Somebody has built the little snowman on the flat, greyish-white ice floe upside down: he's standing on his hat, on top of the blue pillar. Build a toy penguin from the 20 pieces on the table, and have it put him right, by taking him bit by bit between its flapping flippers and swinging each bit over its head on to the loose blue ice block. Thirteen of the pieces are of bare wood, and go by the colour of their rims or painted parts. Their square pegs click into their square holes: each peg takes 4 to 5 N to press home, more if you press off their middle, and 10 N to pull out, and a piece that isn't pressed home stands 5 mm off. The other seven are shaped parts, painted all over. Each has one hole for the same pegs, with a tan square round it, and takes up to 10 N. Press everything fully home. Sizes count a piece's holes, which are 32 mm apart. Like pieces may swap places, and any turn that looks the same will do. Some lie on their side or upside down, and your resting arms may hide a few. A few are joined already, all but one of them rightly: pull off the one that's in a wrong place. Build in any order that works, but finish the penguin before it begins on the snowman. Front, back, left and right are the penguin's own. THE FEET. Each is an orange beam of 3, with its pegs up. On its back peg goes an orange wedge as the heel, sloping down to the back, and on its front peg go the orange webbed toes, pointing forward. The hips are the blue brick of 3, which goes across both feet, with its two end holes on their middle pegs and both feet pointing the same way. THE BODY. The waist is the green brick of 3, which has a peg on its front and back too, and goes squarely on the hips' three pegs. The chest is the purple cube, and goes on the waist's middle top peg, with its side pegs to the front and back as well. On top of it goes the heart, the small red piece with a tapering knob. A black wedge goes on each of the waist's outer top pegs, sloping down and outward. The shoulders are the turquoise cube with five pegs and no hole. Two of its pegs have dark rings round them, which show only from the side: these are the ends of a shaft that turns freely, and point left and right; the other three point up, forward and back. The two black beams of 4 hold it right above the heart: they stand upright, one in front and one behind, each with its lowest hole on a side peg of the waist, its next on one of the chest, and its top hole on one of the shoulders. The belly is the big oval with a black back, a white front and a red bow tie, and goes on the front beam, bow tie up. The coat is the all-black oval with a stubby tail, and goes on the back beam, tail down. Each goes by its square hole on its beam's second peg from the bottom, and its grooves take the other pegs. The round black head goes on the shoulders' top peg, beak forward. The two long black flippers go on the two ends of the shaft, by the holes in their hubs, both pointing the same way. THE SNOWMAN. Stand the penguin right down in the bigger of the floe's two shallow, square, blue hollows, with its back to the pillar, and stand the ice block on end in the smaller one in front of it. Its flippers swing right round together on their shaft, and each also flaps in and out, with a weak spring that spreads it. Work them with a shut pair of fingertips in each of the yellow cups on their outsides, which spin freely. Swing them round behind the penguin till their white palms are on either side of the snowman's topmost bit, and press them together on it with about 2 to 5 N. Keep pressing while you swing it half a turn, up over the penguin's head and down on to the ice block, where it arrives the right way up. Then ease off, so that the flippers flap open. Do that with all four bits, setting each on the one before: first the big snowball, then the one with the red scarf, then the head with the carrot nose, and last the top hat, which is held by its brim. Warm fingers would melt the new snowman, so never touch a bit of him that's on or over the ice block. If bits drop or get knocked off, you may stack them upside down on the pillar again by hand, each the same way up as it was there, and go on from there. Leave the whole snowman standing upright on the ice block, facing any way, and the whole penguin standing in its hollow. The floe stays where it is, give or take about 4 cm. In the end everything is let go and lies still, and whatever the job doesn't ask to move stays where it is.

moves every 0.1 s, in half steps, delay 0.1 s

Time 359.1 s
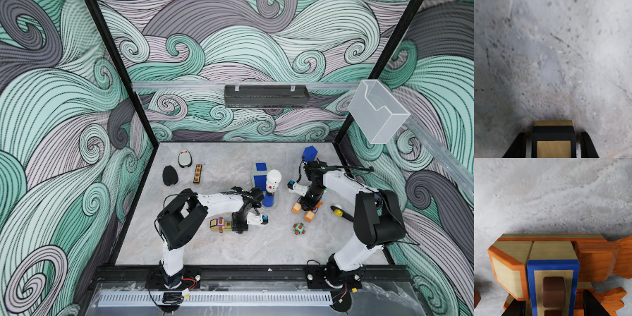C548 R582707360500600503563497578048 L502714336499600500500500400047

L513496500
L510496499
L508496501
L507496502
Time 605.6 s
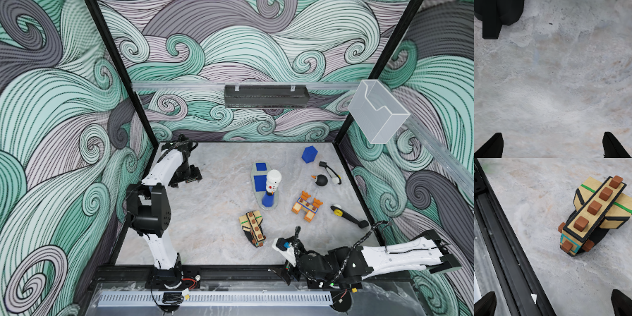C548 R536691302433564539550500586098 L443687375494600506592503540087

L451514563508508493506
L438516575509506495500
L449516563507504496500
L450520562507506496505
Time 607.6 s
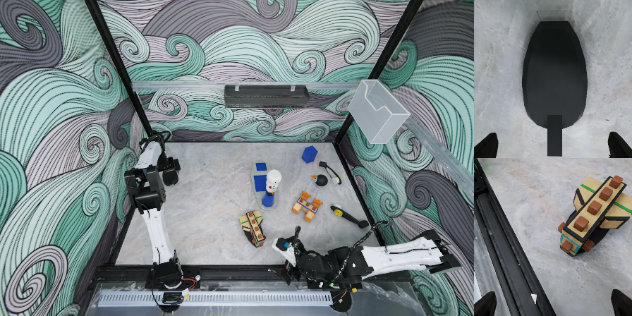C548 R536691302433564539550500586098 L411701398493599508592503538097

L494530526506502495500
L493522525507500496500
L494520524507500496500
L494520521506500495500
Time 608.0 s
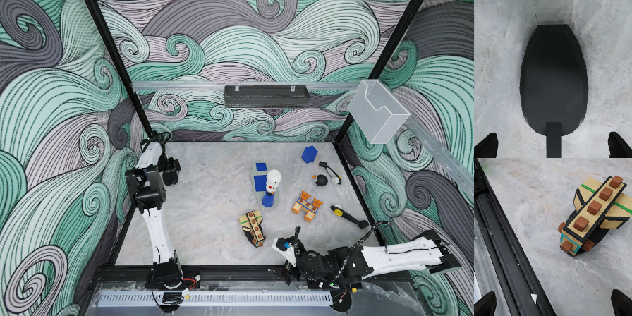C548 R536691302433564539550500586098 L411702399493599508592503538097

L494520518506500495500
L494520518505500496500
L494520518505500496500
L494520518505500496500
L494520518505500496500
L494520518505500496500
L494520518505500496500
L494520518505500496500
L497516515503500495500
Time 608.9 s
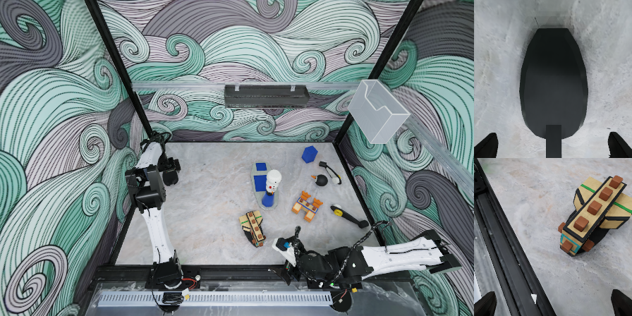C548 R536691302433564539550500586098 L410703399493599509592503538097

L498510513
L498500510
L499492511
L499490511
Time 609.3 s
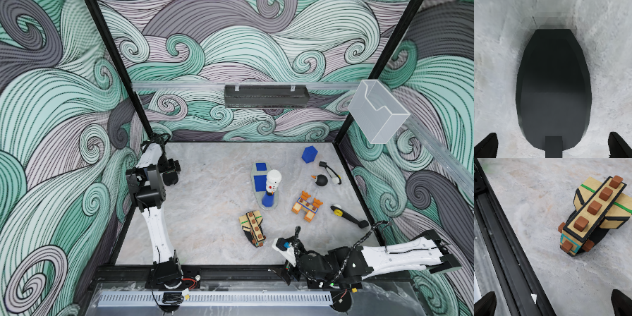C548 R536691302433564539550500586098 L410706400495600508592501539097

L499492508
L499492508
L499494508
L499494508
L499494508
L499494508
L499492508
L498500510
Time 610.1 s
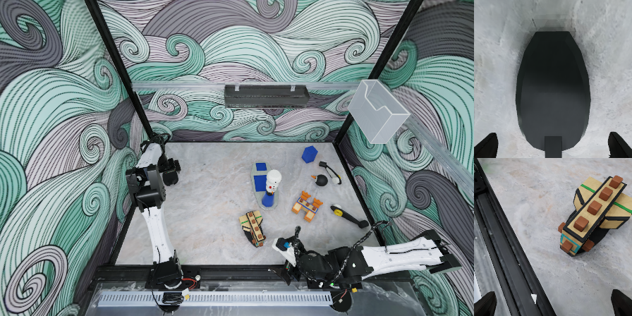C548 R536691302433564539550500586098 L410706400495599509592501539097

L498510510
L495524510
L495532510
L495530507
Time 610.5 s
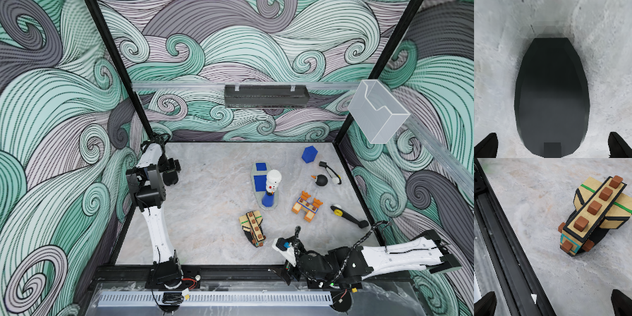C548 R536691302433564539550500586098 L410707402495599510592500539097

L497530503
L498526501
L500526500
L500524500
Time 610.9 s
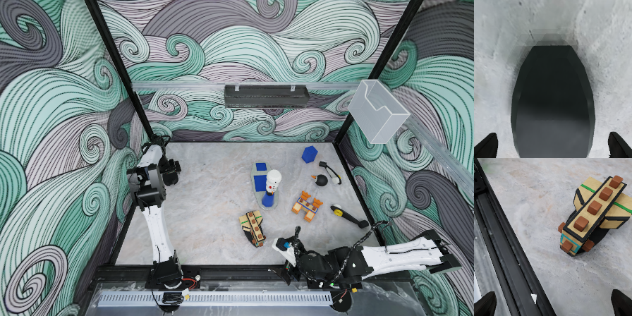C548 R536691302433564539550500586098 L409710403495599511592500539097

L502524499
L500526497
L500524497
L500520497
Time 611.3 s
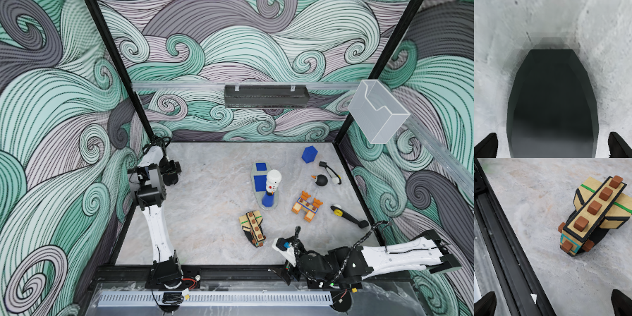C548 R536691302433564539550500586098 L409713403495599511592500539097

L500514497
L502510496
L502508496
L502508493
